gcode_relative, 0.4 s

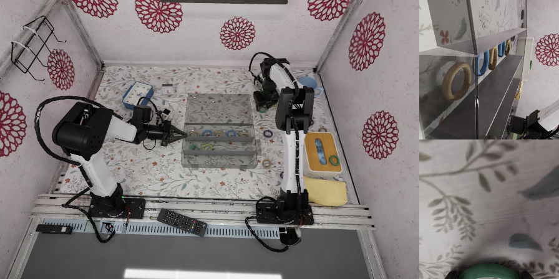R 481 -267 13, -1 0 -100, 29 -96 0, 44. L 291 81 54, 11 -94 -33, 3 -32 95, 0. Camera -178 -43 831, 50 2 -86, 3 -100 0

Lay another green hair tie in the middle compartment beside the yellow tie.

T1 G91 G1 X-1.5 Y0.3 Z31.0 A-0.4 B0.3 C0.2 S30.6
T2 G91 G1 X-0.3 Y-0.7 Z0.0
